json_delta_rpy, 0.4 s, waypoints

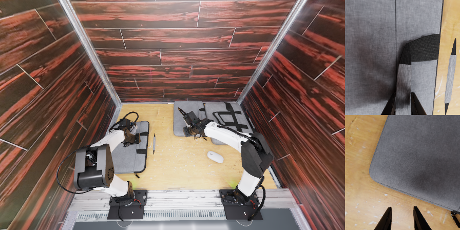R 369 -48 99, 42 17 -89, 32 -95 -2, 32. L 323 310 48, 28 -18 -94, 4 -98 20, 18. Camera -46 59 801, 63 0 -78, -1 -100 -1

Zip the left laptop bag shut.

{"right": {"position": {"x": 62.7, "y": -45.3, "z": 3.2}, "rotation": {"roll": -1.2, "pitch": 1.1, "yaw": -7.9}, "grip": 0.40}, "left": {"position": {"x": 2.8, "y": 31.7, "z": 9.0}, "rotation": {"roll": -1.0, "pitch": -0.5, "yaw": -2.2}, "grip": 0.00}}
